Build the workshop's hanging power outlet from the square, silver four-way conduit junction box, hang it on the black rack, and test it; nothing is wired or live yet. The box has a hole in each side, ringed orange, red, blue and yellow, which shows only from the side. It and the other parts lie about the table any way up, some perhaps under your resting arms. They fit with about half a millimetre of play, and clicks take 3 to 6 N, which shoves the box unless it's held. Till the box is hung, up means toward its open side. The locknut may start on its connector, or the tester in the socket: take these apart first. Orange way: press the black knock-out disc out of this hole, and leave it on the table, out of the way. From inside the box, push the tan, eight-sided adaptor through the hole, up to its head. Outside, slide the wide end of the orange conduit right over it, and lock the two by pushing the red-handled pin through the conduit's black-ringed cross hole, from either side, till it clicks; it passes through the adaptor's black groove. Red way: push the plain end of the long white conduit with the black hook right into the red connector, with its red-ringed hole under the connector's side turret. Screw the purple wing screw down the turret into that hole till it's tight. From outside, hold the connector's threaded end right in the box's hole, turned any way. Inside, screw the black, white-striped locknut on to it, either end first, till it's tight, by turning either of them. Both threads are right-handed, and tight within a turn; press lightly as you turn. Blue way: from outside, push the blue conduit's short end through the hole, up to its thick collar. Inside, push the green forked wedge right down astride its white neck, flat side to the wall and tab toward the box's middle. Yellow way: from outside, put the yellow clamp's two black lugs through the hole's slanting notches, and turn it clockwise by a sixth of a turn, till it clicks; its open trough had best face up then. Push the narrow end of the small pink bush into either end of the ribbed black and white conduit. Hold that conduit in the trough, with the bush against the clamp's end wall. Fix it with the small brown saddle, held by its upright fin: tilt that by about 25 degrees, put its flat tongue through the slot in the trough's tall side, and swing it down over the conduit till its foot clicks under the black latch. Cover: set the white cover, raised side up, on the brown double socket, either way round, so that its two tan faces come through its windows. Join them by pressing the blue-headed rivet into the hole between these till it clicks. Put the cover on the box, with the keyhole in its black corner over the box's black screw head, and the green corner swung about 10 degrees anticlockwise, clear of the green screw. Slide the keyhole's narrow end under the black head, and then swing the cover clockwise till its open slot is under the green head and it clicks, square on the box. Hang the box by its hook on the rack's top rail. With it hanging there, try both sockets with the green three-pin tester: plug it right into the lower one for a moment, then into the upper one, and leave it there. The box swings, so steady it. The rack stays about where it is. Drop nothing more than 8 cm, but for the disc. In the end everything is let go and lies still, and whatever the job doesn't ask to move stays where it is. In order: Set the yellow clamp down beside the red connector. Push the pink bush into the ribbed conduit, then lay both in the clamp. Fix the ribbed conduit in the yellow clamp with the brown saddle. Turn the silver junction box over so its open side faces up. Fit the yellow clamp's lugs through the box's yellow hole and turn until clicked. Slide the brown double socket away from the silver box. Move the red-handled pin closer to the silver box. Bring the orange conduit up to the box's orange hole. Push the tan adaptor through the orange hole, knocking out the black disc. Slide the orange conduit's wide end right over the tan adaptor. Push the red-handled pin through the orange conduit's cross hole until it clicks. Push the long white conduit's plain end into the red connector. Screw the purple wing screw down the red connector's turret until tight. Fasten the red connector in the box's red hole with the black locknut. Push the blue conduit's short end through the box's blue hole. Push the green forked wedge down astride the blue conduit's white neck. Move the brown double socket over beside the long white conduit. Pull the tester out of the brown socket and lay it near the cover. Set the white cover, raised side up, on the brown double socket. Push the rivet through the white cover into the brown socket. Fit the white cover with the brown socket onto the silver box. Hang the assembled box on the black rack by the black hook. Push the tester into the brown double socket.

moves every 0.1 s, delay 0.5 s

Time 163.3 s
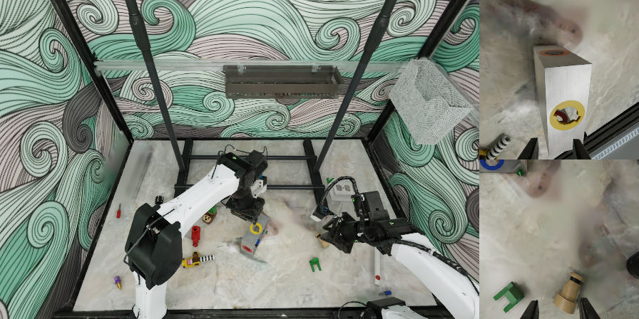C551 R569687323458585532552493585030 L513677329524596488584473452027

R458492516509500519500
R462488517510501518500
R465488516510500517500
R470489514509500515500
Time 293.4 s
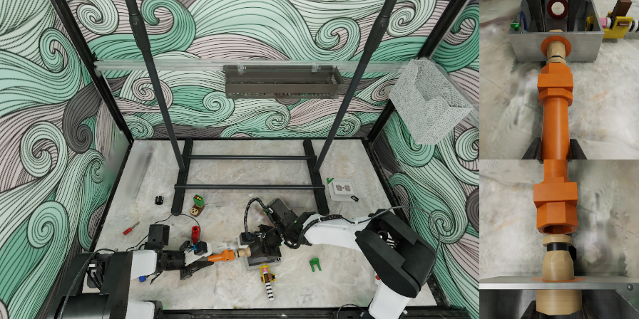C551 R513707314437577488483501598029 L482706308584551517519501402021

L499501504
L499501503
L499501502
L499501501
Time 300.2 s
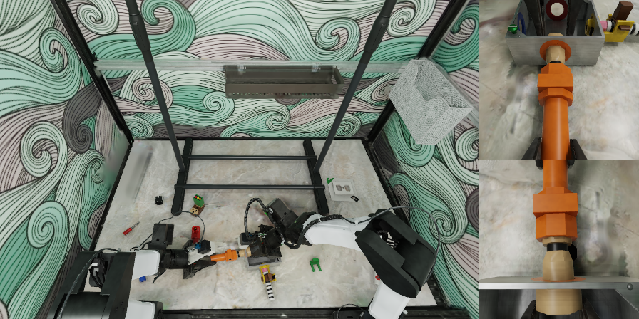C551 R513707314438577488483501599029 L484706309584552516519499402021

R498500498 L513499503500499498490
R498500498 L510499502
R498500498 L509499503
R497500498 L511498503
R497499497 L512498503503499499490
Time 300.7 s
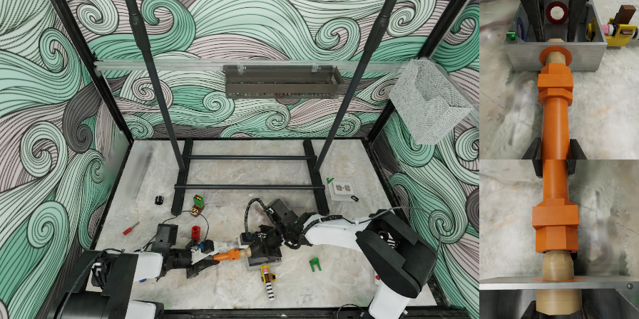C551 R513707314438577489483501599029 L486706309584552516519500402021

R495498498 L510497503503499499490
R493497498500498502490 L508496504504500499490
R492498498500498503490 L505496505503500499490
R492497498500498503490 L503497505503499499490
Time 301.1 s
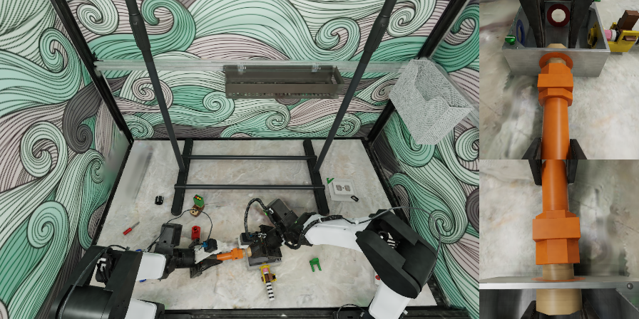C551 R514708314438578489484501599029 L489706310584551516520498402021

R492498498500498503490 L503497505503499499490
R492498498500498503490 L503497504503499499490
R492497498500498503490 L503497504503500500490
R492497498500498503490 L503497504503500500490
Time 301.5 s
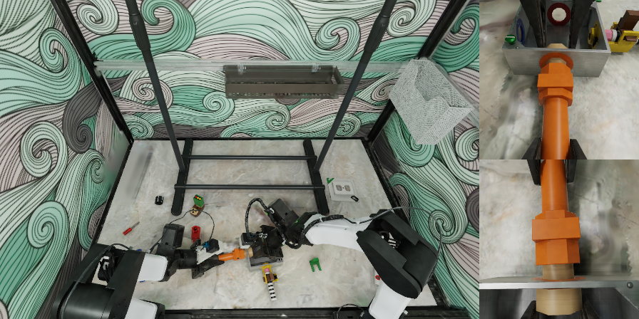C551 R515708314439579489484502599029 L490707309584551517521498402021

R492497498500498503490 L503497505503500500490
R492497498500498503490 L503497504
R492497498500498503490 L503497505
R492498498500498503490 L503497505503500500490
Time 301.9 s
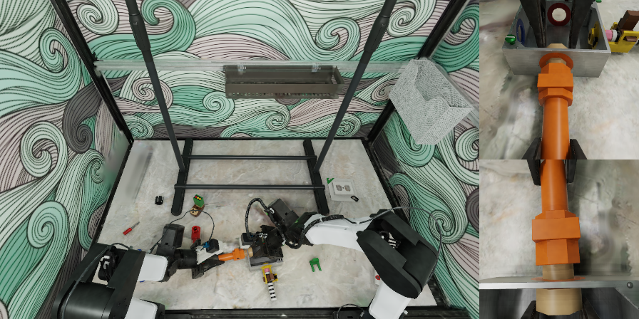C551 R515708314439579489484502599029 L490707309584551517521498402021

R492498499500498503490 L506497504503501499490
R491498499500498503490 L509498503503502499490
R491498499500498503490 L510499503503503499490
R490498499500497503490 L511499502502504498490
R490498499500497503490 L509499501502503499490
R492499500500498502490 L505499501
R492498501500498503490 L502499502
R492498501500498503490 L501500502501500500490
R492498501500498503490 L501500502
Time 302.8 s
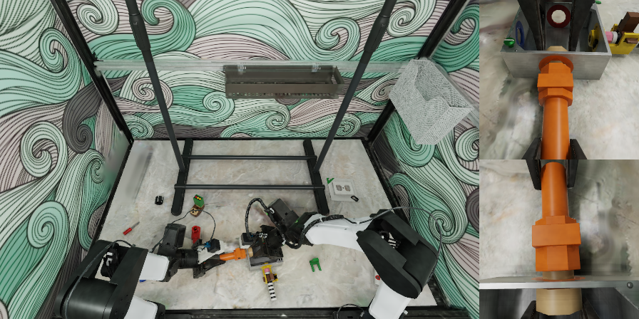C551 R515708314439579489484502599029 L491707310585550516520499402021

R492498501500498503490 L501500502
R492498501500498503490 L501500502
R492498501500498503490 L501499502
R492498501500498503490 L501499502
R492498501500498503490 L501500502
R492498501500498503490 L501499502
R492498501500498503490 L501499502
R497500501500499501490 L501500501
R500502501499500499490 L500501501500500500490
R503503500499501498490
R506505500499501497490 L499501500
R506505500499501497490
R506505500499501497490
R506505500499501497490
R506505500499501497490
R506505500499501497490
R506505500499501497490
